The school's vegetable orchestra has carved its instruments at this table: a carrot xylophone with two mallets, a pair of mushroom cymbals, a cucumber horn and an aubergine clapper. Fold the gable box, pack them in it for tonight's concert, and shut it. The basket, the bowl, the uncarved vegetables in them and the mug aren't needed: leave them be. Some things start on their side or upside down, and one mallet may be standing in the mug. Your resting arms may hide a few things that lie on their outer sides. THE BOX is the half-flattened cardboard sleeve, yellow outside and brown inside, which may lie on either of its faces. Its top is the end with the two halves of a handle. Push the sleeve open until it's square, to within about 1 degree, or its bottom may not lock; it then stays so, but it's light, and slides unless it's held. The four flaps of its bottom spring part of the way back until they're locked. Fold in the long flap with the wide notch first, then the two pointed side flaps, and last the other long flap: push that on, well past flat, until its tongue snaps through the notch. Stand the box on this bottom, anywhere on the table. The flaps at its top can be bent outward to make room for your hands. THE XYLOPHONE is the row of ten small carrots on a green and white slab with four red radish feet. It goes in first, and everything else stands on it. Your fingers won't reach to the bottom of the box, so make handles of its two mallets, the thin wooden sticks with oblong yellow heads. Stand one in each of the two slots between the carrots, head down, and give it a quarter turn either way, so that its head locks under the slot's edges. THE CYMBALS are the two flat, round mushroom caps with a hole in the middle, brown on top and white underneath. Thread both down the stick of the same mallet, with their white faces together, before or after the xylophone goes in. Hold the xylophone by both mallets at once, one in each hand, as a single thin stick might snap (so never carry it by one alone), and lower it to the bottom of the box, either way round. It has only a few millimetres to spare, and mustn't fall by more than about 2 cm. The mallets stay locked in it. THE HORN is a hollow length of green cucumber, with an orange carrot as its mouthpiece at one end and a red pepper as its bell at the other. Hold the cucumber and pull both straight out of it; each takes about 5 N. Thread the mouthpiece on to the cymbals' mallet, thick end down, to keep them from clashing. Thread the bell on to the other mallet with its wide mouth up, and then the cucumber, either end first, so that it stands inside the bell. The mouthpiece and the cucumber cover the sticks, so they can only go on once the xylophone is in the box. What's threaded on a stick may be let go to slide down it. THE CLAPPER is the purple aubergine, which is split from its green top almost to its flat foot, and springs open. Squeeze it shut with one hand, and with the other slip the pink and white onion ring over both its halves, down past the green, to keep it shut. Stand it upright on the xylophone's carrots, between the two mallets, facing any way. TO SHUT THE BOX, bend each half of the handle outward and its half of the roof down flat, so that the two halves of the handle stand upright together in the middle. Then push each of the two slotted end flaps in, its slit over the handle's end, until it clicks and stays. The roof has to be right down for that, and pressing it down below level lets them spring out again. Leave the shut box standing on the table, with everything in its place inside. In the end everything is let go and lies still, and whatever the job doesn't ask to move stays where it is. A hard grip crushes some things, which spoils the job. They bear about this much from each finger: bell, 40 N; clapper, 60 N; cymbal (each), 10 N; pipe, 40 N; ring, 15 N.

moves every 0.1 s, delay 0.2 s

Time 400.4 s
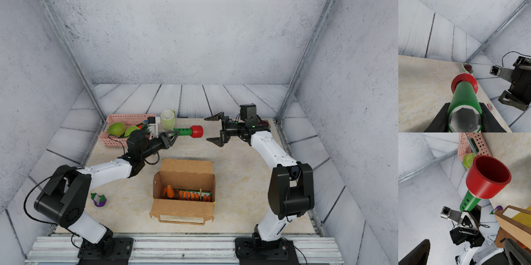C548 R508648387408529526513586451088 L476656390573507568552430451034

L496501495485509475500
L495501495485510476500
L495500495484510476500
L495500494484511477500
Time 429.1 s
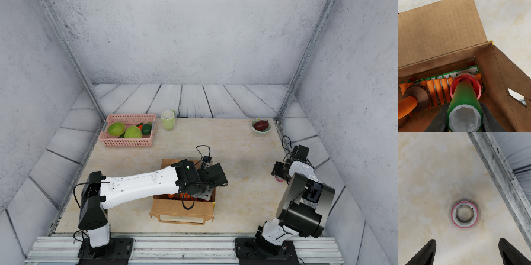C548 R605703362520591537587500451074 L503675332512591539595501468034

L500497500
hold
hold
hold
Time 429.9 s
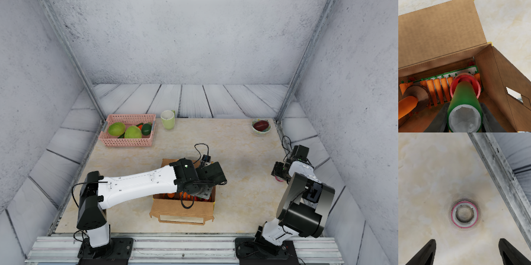C548 R605704362520591537587500451074 L503674332514591539595500468039

hold
hold
hold
L500486496
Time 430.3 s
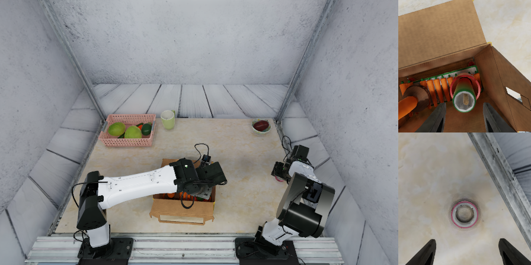C548 R605704362520591537587500451074 L503674332514591539595499468046

L499472492
L497460489
L493460487
L490480488498500506500
L489499491498500508500
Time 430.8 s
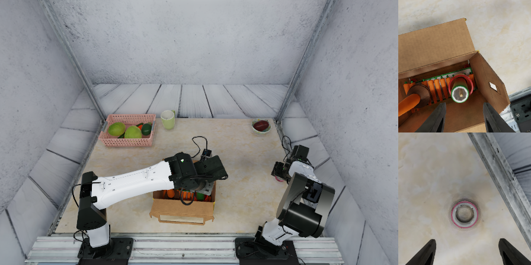C548 R605704362520591537587500451074 L505660332520589540594494467046

L490515494497499509500
L493517496498499508500
L496515497498499507500
L497515497499499506500
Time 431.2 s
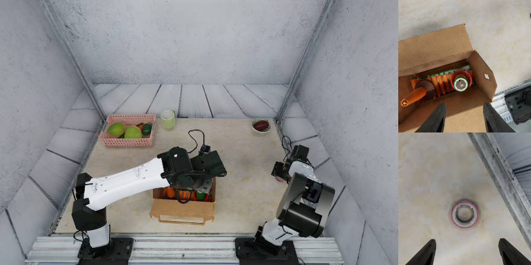C548 R605704362520591537587500451074 L503656330519590540594495467046

L499514497499499505500
L499510498499500504500
L500505500
L499501502
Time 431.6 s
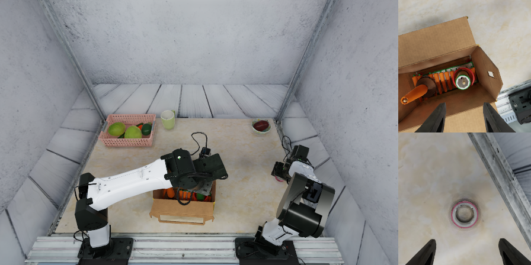C548 R605704362520591537587500451074 L502659329515591538594499467046

hold
L500498502
L500498501
hold
L501498501
L501498501
L501498501
L501498501
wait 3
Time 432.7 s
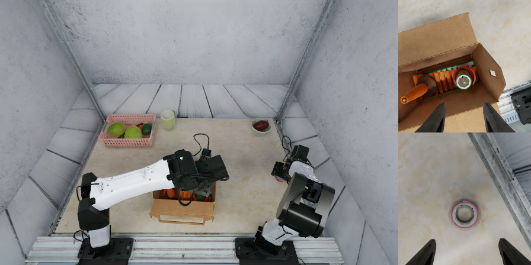C548 R605704362520591537587500451074 L502660329514592538594500467046

hold
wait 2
R501514506
R502528511500499500500
R503535514
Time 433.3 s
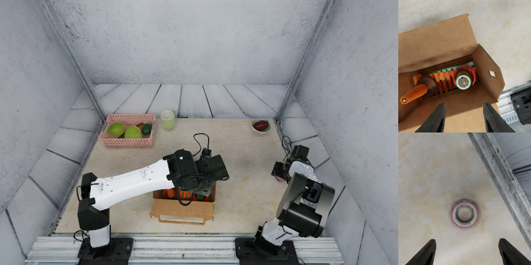C548 R605704362520591537587500451074 L502660329514591538594500467046

R504531515
R506520518503499498500
R506510517504499498500
R505507514504499498500
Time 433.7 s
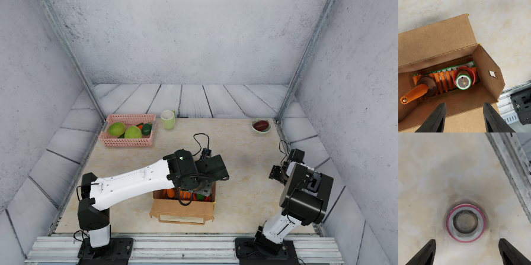C548 R605715364518592534588500452074 L502660329514591538594500467046

R503503511503499498500
R503502509503500498500
R501502507502500499495
R501502505501500499495
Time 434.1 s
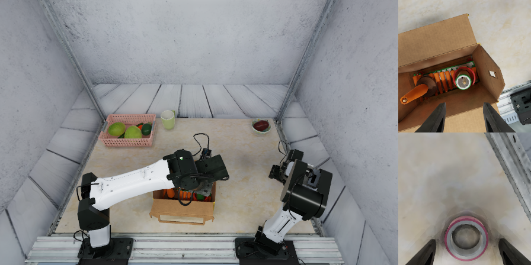C548 R606717366519591536588500452074 L502660329514591538594500467046

R500502504501500500495
R500502503500500500495
R500502504500500500495
R500501503500500500495
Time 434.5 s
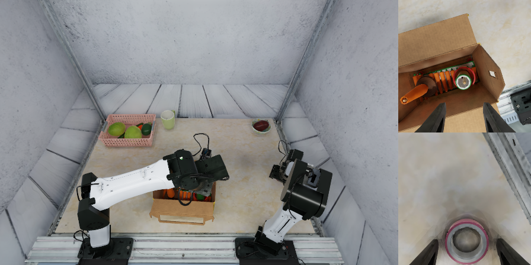C548 R607717366520591537588500452067 L502660329514591538594500467046

R500500503501500500495
R501500502500500500495
hold
hold
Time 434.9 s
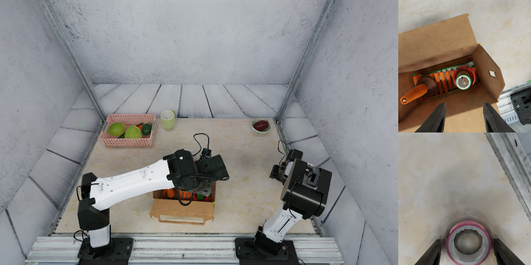C548 R606717367520591537588500452060 L502660329514591538594500467046

hold
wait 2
R500500499500500500495
R499500499500500500495
R499500499500500500495
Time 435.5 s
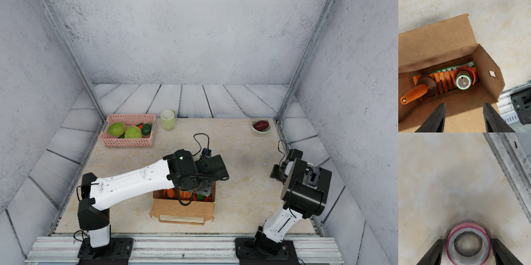C548 R607717367520591537588500452056 L502660329514591538594500467046

R499500499500500500495
R499500499500500500495
R500500499500500500495
hold
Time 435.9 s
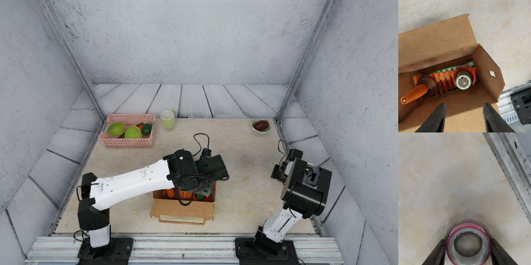C548 R607717367520591537588500452049 L502660329514591538594500467046

hold
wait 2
R499491499 L485500498500499501500
R499482499 L470501497499498502500
R499473499 L456500494498498503500
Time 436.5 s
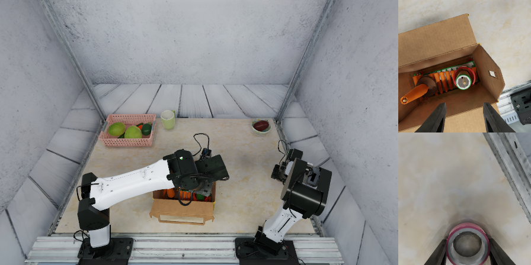C548 R607717367520591537588500452048 L502660329513592538594500467046

R501471502 L462493496
R496470508503498498500 L461490496498498499500
R488474510502496499500 L458495493497498500500
R482476512502495499500 L452500491496498502500
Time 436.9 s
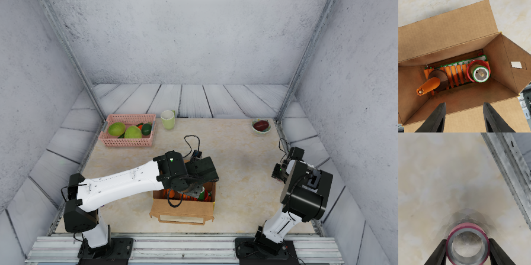C548 R606713366519592536588500452048 L491660328510592538595503469046

R488478511502497499500 L462499491496498501500
R482481514503496498500 L462498490495499501500
R475485517503494498500 L460501489495499501500
R465486521503492498500 L452503487494499503500
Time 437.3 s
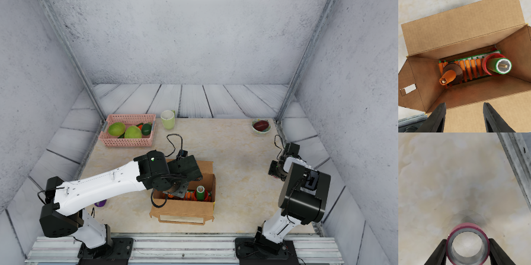C548 R599710368516592535591501458048 L480659327507593537596504471046

R474486519504494498500 L460501488494499502500
R476486519504495498500 L461500488494499501500
R474486521504494498500 L459503487494500502500
R468487523504493499500 L452504485493500502500
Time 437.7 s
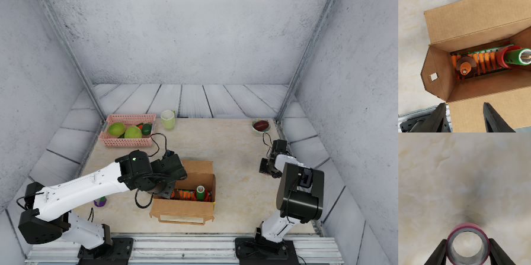C548 R587709372512592536595501467048 L468659326505594535596505473046

R473489520504494499500 L461502486494500502500
R474493519503495499500 L461503486494500502500
R472495519502494499500 L460506486493500502500
R465494523502492499500 L453508486492499503500
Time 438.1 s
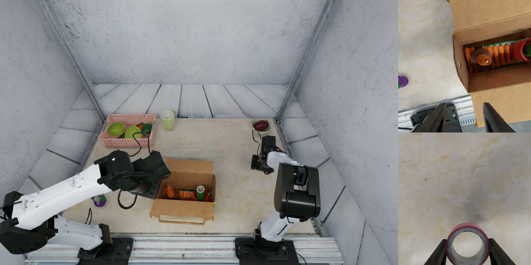C548 R577707377509592539597501476048 L456658324503594533596506474046

R472493520502494499500 L462505487493500502500
R473493520502495499500 L464508488492501502500
R471494520502494499500 L463513490491501503500
R465495522502492499500 L458516491490500504500
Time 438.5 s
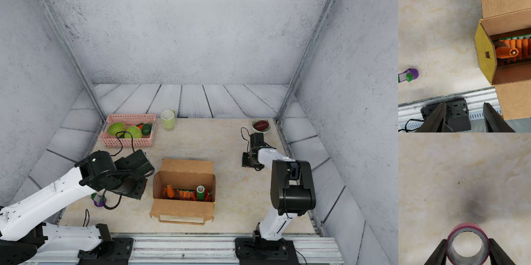C548 R566707382505591540599501486048 L443659323500596530597507477046

R471495518502494500500 L468512490492502502500
R472495518502494500500 L470515492491503502513
R470494519502494499500 L469519496490503502513
R463494522502492499500 L464523499490501502507
